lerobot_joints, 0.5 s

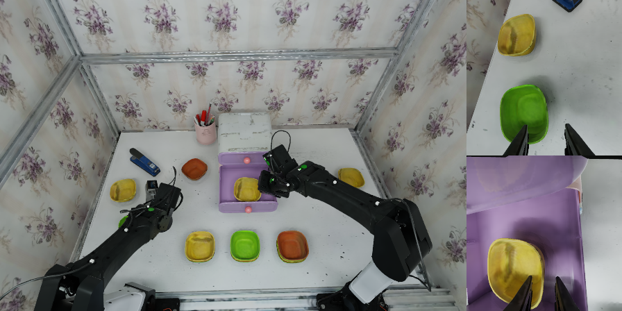R joints 34 95 73 -38 0 46, 341 -69 135, 42 29 -86, -11 -93 -36, 26. L joints -18 69 40 -37 -36 -23, 267 321 93, 47 46 -75, 30 -89 -35, 39. Camera -129 51 877, 64 -2 -77, -3 -100 0
{"right_j1.pos": 34.4, "right_j2.pos": 95.3, "right_j3.pos": 73.2, "right_j4.pos": -37.8, "right_j5.pos": -0.2, "right_j6.pos": 45.6, "right_grip.pos": 28, "left_j1.pos": -18.0, "left_j2.pos": 68.7, "left_j3.pos": 40.1, "left_j4.pos": -37.0, "left_j5.pos": -36.1, "left_j6.pos": -22.8, "left_grip.pos": 41}

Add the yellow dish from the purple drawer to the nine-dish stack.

{"right_j1.pos": 34.9, "right_j2.pos": 96.8, "right_j3.pos": 71.7, "right_j4.pos": -35.0, "right_j5.pos": -0.1, "right_j6.pos": 46.2, "right_grip.pos": 0, "left_j1.pos": -18.0, "left_j2.pos": 68.5, "left_j3.pos": 40.1, "left_j4.pos": -37.0, "left_j5.pos": -36.1, "left_j6.pos": -22.8, "left_grip.pos": 42}
